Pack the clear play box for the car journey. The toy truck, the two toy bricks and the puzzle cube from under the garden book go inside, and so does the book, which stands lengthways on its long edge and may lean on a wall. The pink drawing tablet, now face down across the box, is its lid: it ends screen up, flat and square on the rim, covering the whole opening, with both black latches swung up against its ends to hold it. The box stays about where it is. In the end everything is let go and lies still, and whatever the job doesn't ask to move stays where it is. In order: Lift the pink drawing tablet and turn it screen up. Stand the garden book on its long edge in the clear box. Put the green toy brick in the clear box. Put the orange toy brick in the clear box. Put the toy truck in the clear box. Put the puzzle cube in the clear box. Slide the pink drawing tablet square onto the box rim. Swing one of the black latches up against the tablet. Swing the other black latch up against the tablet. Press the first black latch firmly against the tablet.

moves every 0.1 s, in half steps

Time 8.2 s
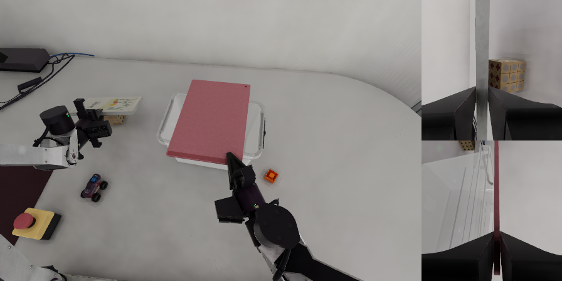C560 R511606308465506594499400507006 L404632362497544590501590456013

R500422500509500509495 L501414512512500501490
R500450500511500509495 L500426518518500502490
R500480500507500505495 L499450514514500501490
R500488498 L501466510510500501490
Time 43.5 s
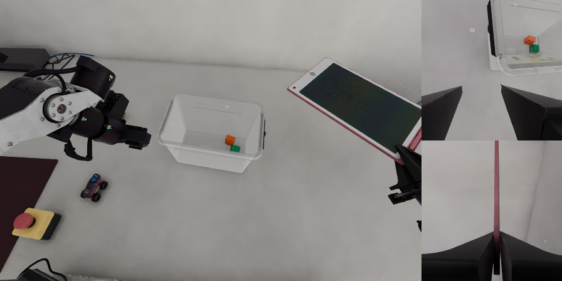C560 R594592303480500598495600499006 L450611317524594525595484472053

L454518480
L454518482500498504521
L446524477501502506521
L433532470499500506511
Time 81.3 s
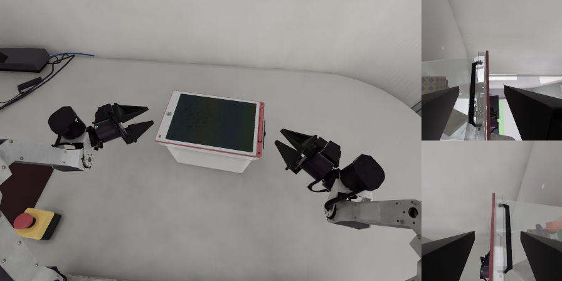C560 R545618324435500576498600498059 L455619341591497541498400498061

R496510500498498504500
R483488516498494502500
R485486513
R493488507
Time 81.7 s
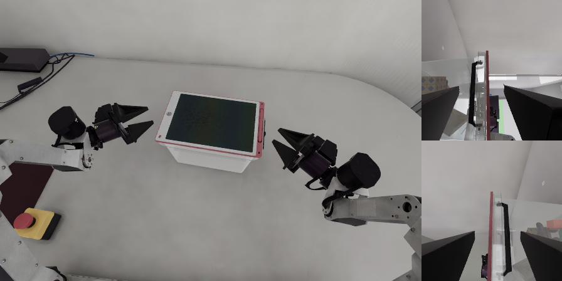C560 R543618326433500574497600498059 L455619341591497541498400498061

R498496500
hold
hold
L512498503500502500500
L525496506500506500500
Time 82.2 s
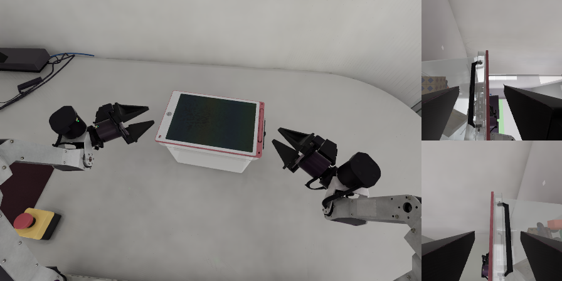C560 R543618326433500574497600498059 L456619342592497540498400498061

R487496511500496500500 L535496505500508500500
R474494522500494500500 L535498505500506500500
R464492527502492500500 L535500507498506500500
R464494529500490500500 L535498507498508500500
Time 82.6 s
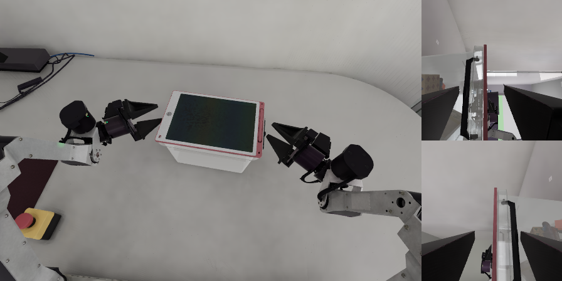C560 R538616329430499571497600498059 L462618343593497536498400499061

R483492518 L517492507500504500500
R501486506500500500500 L500488504
R510486499 L490486503500496500500
R512484499502504500500 L486482503
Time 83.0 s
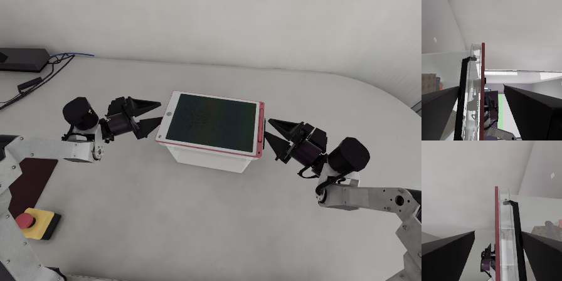C560 R537615331429500570497600496059 L464616343594498535498400500061

R514482499 L486482501
R514480497 L488482501502496500500
R512476499 L492480501
R510476499504502500500 L494478501
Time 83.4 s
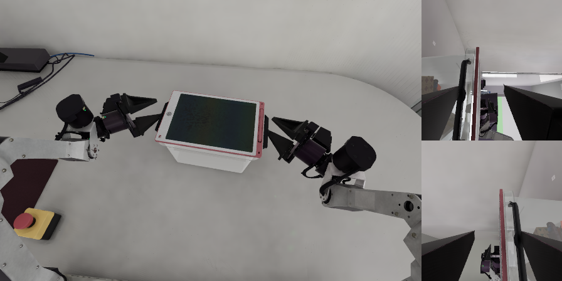C560 R539613331430501571497600496059 L462614344593498537498400500061

R504476500 L498480498
R500476500 L500482498
R496480502 L506482497502502500500
R492484503500498500500 L512486497
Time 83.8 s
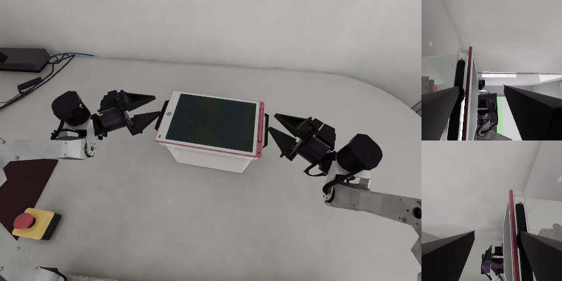C560 R539609331430499572497600498059 L462611344593497537498400499061

R488488503 L516486497500504500500
R484488503500496500500 L516488497500506500500
R488492501 L512492497
R494496501 L508498497
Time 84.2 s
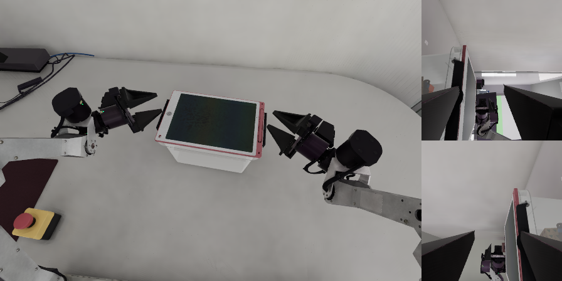C560 R538607331430500571497600497059 L463609344593497536498400498061

R500500498 L502502496
R504502498500500500500 L498504496500500500500
R508504497 L492506497
R512506495500502500500 L488508499498498500500
R533502491500508500500 L468504503498492500500
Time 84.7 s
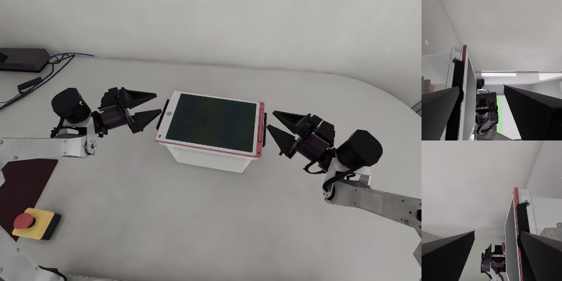C560 R538607331429500571497600498059 L463609344593497536498400498061

R553498489500514500500 L450498506498488500500
R545496492500512500500 L458496506500490500500
R545464490500512500529 L456464506500488500529
R555434487500514500529 L446436507500486500529
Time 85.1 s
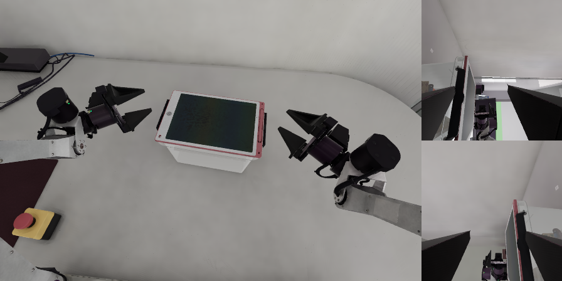C560 R547604329436501576496600496078 L454606345590498544498400501079

R543442490504512500517 L458442506504490500517
R520468494506506497500 L480468504506496499500
R506496499 L496496500
R504502500
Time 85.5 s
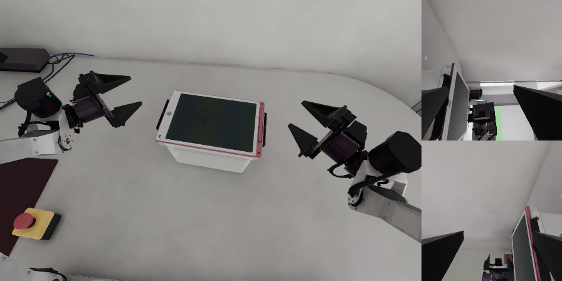C560 R550598328438499579497600498088 L450599346588497547498400497088

R504502500
R504504500
R504502500
hold
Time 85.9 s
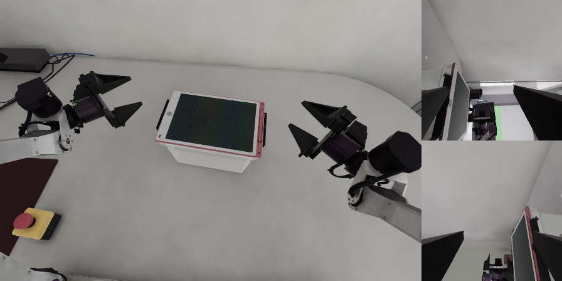C560 R550598328438499579497600498088 L450600346588497547497400498088

hold
hold
hold
hold
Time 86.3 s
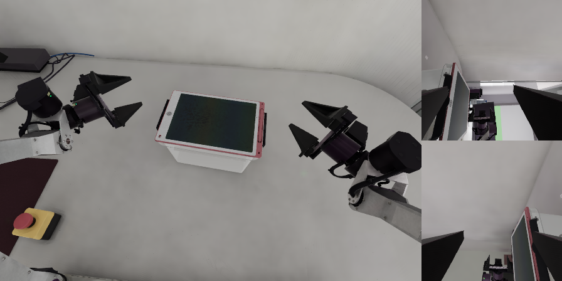C560 R550598328439499579497600498088 L450600346588497547497400498088

hold
hold
hold
hold
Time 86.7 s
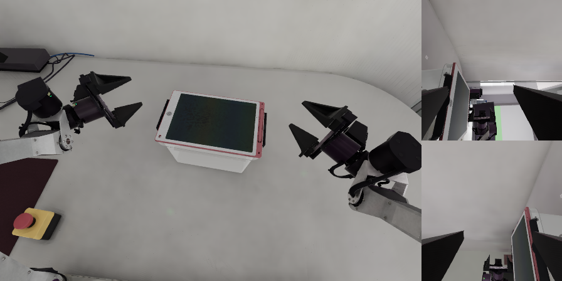C560 R551598328439499579497600498088 L450600346588497547497400498088

hold
hold
hold
hold
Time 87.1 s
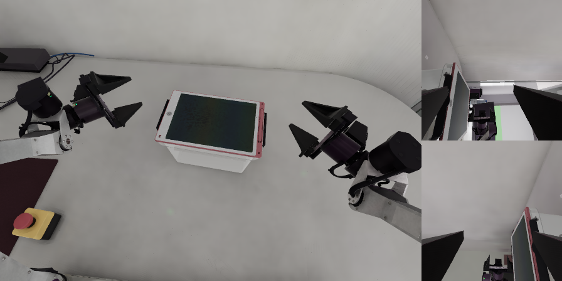C560 R551598328439499579497600498088 L450600346588497547497400498088

done
